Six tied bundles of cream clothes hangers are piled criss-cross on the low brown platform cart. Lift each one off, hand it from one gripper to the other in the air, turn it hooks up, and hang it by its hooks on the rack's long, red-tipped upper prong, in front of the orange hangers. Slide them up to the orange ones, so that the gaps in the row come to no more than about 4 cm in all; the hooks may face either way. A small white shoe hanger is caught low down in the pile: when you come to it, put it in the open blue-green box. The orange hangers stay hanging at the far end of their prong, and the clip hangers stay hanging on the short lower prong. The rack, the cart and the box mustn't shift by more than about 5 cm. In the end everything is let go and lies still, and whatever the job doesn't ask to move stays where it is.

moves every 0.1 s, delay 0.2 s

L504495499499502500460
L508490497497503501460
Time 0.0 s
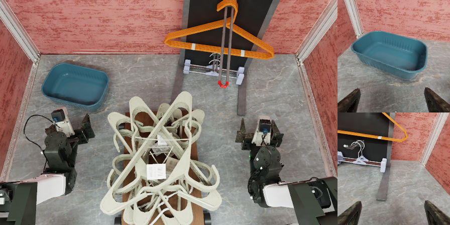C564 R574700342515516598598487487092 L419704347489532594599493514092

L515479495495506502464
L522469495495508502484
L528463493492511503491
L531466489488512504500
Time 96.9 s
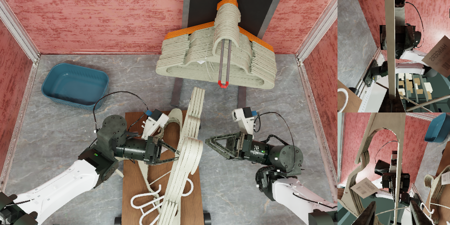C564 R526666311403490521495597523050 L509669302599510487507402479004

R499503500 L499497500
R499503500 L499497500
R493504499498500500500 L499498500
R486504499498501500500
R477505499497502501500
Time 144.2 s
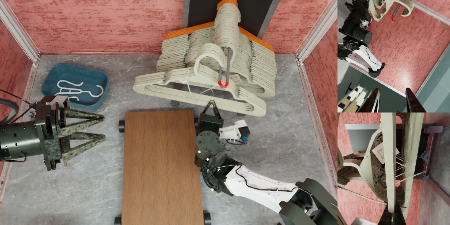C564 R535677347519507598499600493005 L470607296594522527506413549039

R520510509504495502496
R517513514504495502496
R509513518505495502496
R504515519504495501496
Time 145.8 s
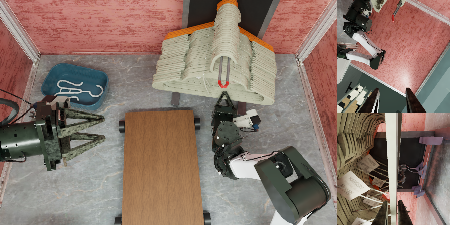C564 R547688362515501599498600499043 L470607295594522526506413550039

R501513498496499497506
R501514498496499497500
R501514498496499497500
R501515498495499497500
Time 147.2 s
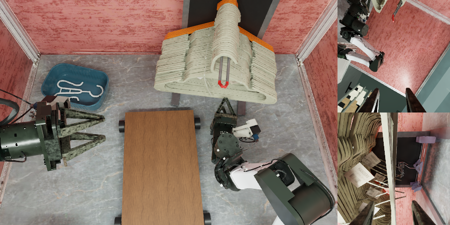C564 R544689350514501599498600500055 L470607295594522526506414550039

R505508478496501497500
R504509480496501497500
R503510479496500497500
R503512481496500496500
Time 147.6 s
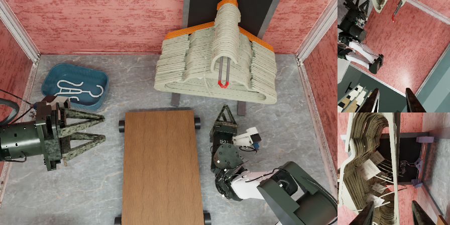C564 R544687345515500599497600501055 L470607295594522526506414550039

R503513482496500496500
R504511485496501496500
R504510486496500496500
R504509485496500496500
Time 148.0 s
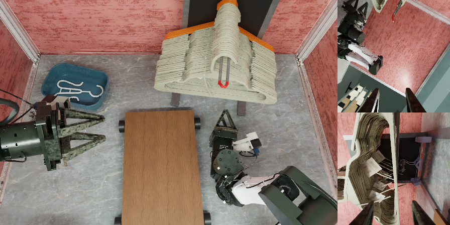C564 R543688341515500599497600500055 L470607295594522526506414550039

R504511484496500496500
R503512486495500496500
R504512490495500496500
R505512492495500496500
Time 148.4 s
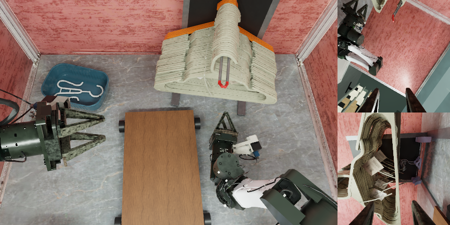C564 R543687339515499599497600501055 L470607295594522526506414550039

R505514492495500495500
R504515493495499495500
R504515493495499495500
R504515493495499495500
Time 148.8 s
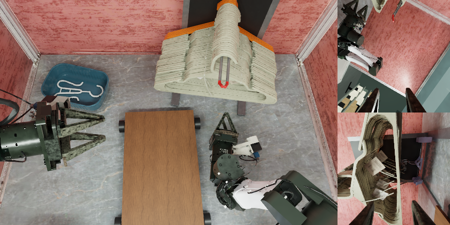C564 R543686339516499599496600502055 L470607295594522526506414550039

R504516493494499495500
R503516493494499495500
R504516493494499495500
R504516493494499495500
R504516493494499495500
R503516493494499495500
R504516493494499495500
R503513494495499495500
R502510495496499496500
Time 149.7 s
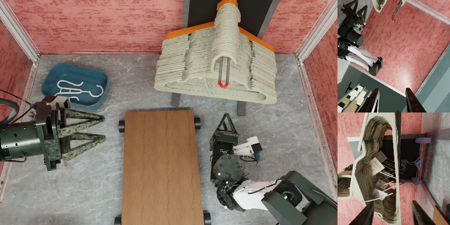C564 R544688338516500599497600500055 L470607295594522526506414550039

R502510495496499497500
R501510495496499497500
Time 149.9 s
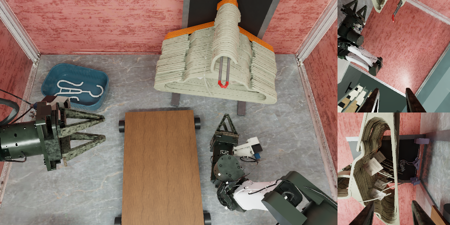C564 R544688338516500599497600500055 L470607295594522526506414550039

done
